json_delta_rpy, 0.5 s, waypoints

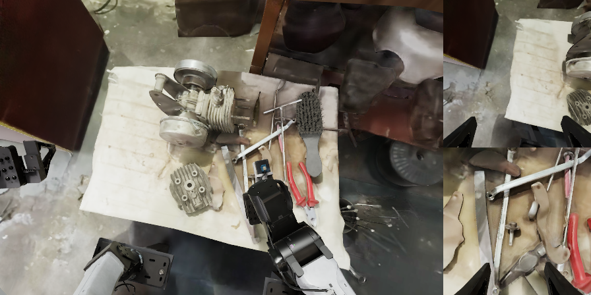R 249 -67 74, 51 17 -84, 39 -92 5, 61. L 195 395 298, 55 13 -83, 25 -97 1, 95. Camera 146 17 751, 28 6 -96, 21 -98 0

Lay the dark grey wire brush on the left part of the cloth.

{"right": {"position": {"x": 94.0, "y": -102.3, "z": 29.5}, "rotation": {"roll": -2.2, "pitch": -5.7, "yaw": -6.9}, "grip": 0.63}, "left": {"position": {"x": 0.2, "y": -0.1, "z": 0.1}}}
